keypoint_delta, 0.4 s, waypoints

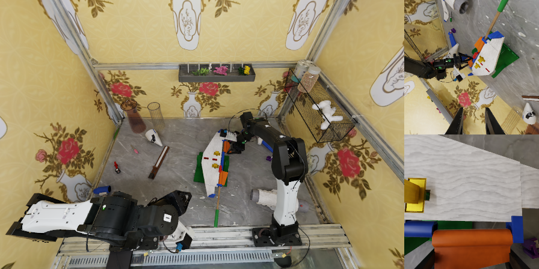R 151 752 534, -52 85 7, 15 1 99, 70. L -56 539 184, 54 61 57, -71 70 -9, 24. Camera 849, 0 77 64, 100 0 0

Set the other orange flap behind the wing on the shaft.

R499500499501502506501501497 L500500500496504500503497501
